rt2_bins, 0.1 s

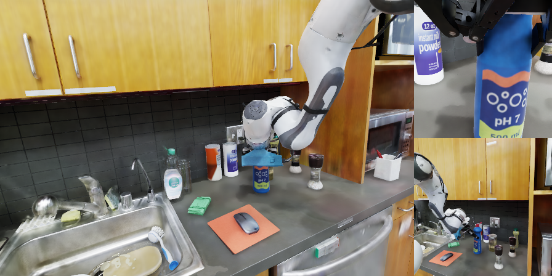R 656 51 148, 55 -46 -70, -63 -77 1, 52. Camera -21 575 441, 90 -38 -21, -40 -91 -8

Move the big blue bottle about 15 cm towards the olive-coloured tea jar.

0 127 128 128 128 129 128 222
